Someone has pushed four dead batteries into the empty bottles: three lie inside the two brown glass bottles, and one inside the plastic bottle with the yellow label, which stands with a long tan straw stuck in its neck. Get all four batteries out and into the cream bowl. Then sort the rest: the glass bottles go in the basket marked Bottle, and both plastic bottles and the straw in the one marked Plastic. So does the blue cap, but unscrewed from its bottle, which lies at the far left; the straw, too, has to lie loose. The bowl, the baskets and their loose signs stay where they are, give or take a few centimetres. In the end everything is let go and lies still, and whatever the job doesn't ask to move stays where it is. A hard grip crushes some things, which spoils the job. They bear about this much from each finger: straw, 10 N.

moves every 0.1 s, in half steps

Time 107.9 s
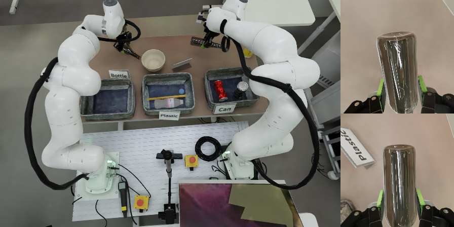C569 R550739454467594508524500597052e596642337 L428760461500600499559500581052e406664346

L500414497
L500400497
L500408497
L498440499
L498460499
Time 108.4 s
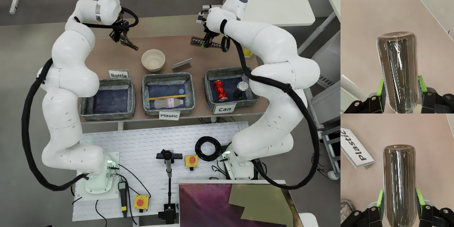C569 R550739454467594508524500597052e596642337 L428739460500600499559500581052e406660343

L500486497
L501494498
hold
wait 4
L517496496503502503490
L533496492503502505490
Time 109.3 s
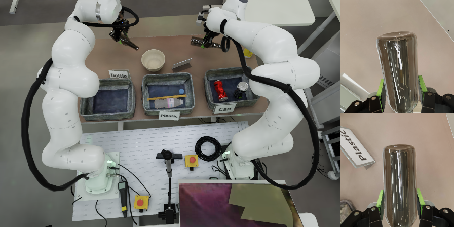C569 R550739454467594508524500597052e596642337 L431738460500600500560500580052e407659342

L571494485508506512490
L591494481513510516490
L586494477522508524490
L563496476526504531490
L537498479531502537490
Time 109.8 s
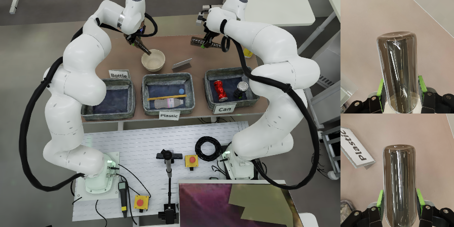C569 R550739454467594508524500597052e596642337 L450736454480597516565500576052e417654334

L531498479534500540490
L520492483534500540490
L517484483532500536490
L510476488529500533490
L512474486528500532490
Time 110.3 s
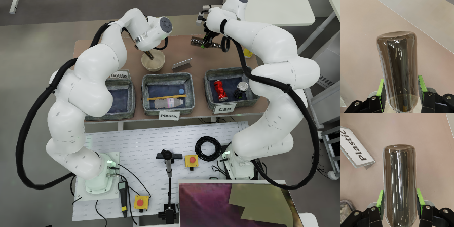C569 R550739454467594508524500597052e596642337 L456733450451577541565500576052e426650325

L512474489526500531490
L515474489526500531490
L509482492520500523490
L507488498514500515490
L500494503506502505490
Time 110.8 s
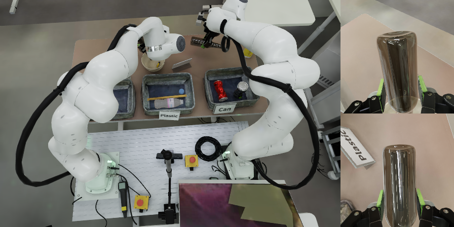C569 R550739454467594508524500597052e596642337 L459728447438558552564500577052e431650322

L497496503
hold
hold
hold
hold
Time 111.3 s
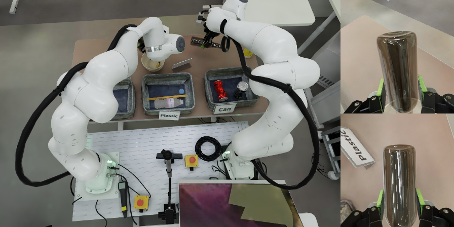C569 R550739454467594508524500597052e596642337 L458728448438558553565500576052e431650322

hold
hold
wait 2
L496494505494500495490
L489488509489500488490
R483498496500498500490 L476476522475498473490
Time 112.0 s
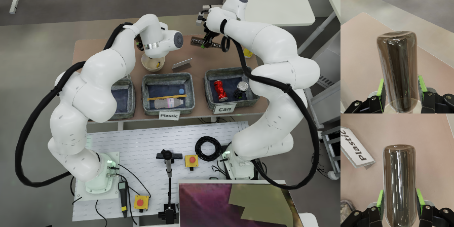C569 R549739454467594508524500597052e595642337 L457726449441564550565500576052e429649322

R467498492500496500490 L466468527468500464490
R428498483500490503490 L463468515469498460490
R403498477500488503490 L463474497473494464490
R386498473500486503490 L466488466479490469490
R386498476500486503490 L461490453485486471490
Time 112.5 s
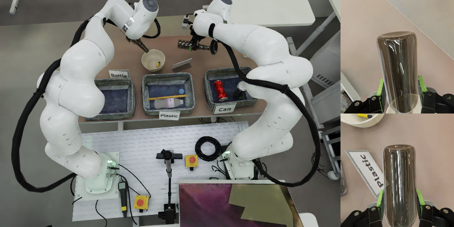C569 R527739448464593505514500599052e591643338 L446719448463588530559498581052e418644320

R391496477500486503490 L453500423493482475490
R391496477499486504490 L451506407497478476490
R388498474499486504490 L450512396501476480490
R389498475500486503490 L450510396500476482490
R388498477500486503490 L448510395500476482490
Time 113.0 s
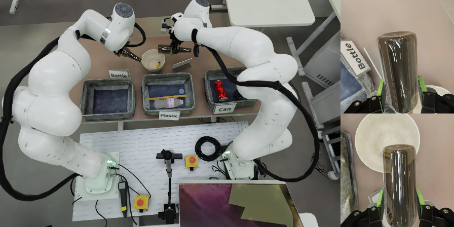C569 R498738440461592500500500600052e583647342 L433720423475594521539490592052e406634300

R388496477500486503490 L450508396501476480490
R391498477497486503490 L449508397503474481490
R389496475497486503490 L449508397502474483490
R388496477500486503490 L450508399502476483490
R388496477500486503490 L450508399501476480490
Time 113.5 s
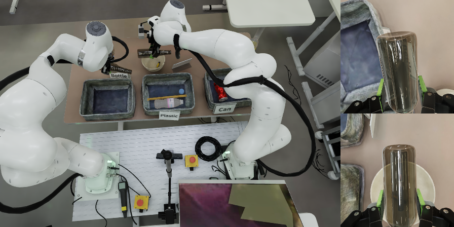C569 R468737433458591494487500599052e573656347 L419722397485597517514485598052e395631274

R398498478499486507490 L452516403503476481490
R405498481497488513490 L455520411502478483490
R431500488495492524490 L467540434500482487490
R444500491493494536490 L472554452501486490490
R474500499490496545490 L481578479502490494490
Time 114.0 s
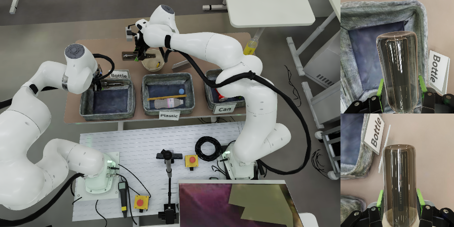C569 R448737428442580487479500598052e569663353 L409732378494598516495484599052e389635256

R493498499489498549490 L489590491502494494490
R504490501489500549490 L496598507
R508484499489500546490 L498602517
R513474500490500542490 L500582518
R517470504492500540490 L498562514
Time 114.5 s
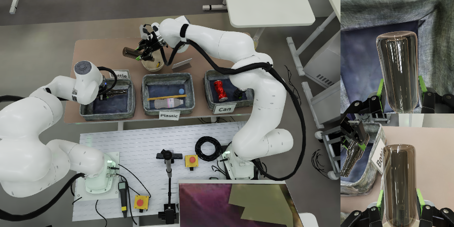C569 R450734429415550481479501598052e582665360 L408756379496599516493483598052e392632268

R519470503493500539490 L496530510
R517472502492500540490 L496520507
R513480503495500530490 L498506506
R510484504496500520490 L499500504
R500486500498500509490 L499498504500500500514
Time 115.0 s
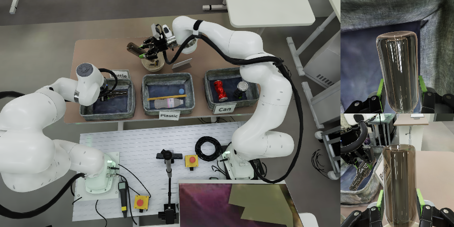C569 R454729429406527479479501598052e592668365 L408760379496599517493483598052e394631272

R496490499 L499498504500500500512
R500496503 L499498504500500500512
R500496503 L499500502500500500506
R500496503
R500496503
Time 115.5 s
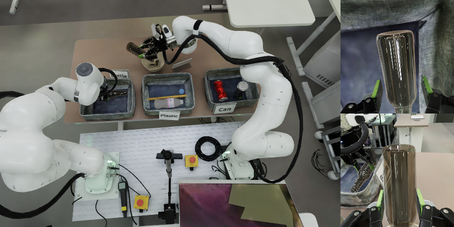C569 R453729429406526479479501598052e592668365 L408760380495598517493483598064e394631272

R500496503
hold
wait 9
L501482496
L501466493
L503422484
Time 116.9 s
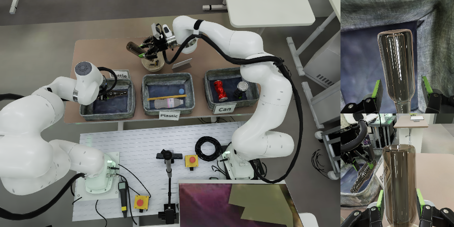C569 R453729430406526479479501598052e592668365 L408755379496598517493482598064e393632267

L504396480
L506382484500502500500
L505388491498506499500
L504400514500512494500
L502402528501516493500
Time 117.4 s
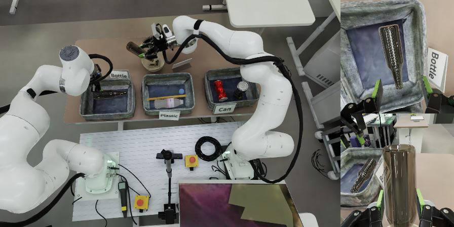C569 R453729430406526479479501598052e592668364 L409727379499598519499481598064e388637252

R493498496502500491490 L498410551502524491500
R485498495503500484490 L499416562504528490500
R468496491507500464490 L496422581503532487500
R457496489511500451490 L493426587503536484500
R449494480510502448490 L494426593503538484500
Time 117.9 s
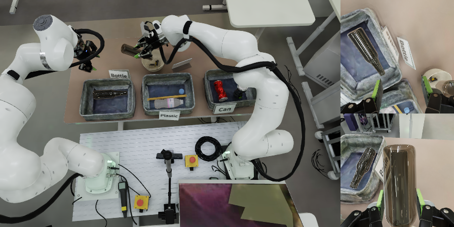C569 R447727426415550481478501598052e582663358 L408706398515596522525474593064e386634264

R450496472509502453490 L494426593505536485500
R457506458507504458490 L497424592505536485500
R453500444504504461490 L495422591503538484500
R449498421503506469490 L492424591503538484500
R450500414502506473490 L493424594505538485500
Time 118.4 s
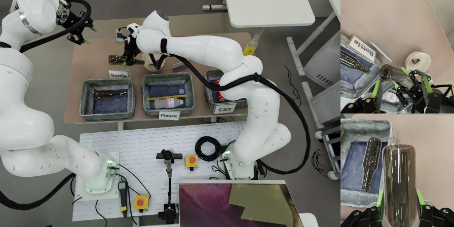C569 R433727410436575485481504598052e567659347 L407687422535592519551464578064e391632290

R452504408501508477490 L494424590505536485500
R452502406501508477490 L493424587503536487500
R451500404501508477490 L493444563502526491500
R451500404501508477490 L493462542501518493500
R451502410501508477490 L496478510501508496500
